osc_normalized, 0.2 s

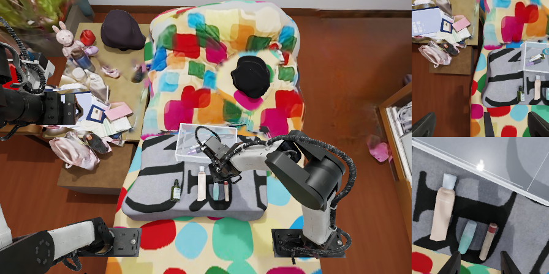R 245 -57 115, 15 7 -99, 31 -95 -2, 40. L 273 357 493, 48 0 -88, 1 -100 1, 94. Camera -32 7 964, 45 0 -89, 0 -100 1

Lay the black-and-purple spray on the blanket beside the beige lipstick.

[0.078, 0.070, 0.033, 0.064, 0.019, 0.212, 0.12, 0.000, 0.000, 0.000, 0.000, 0.000, 0.000, -1.00]
